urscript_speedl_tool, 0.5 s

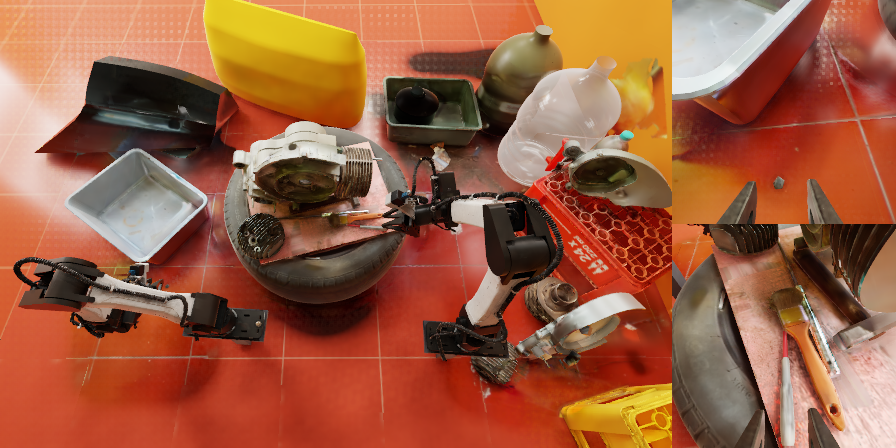R 142 893 471, -85 51 11, 14 2 99, 28. L -570 1077 350, 5 58 81, 100 3 -8, 32. Camera 1176, 0 89 46, 100 0 0

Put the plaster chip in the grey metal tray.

speedl(in_tool([0.000, 0.000, 0.000, 0.00, 0.00, 0.00]), a=5) # right
rq_move(181) # right
speedl(in_tool([-0.036, -0.011, 0.022, 0.00, 0.02, 0.00]), a=5) # left
rq_move(168) # left
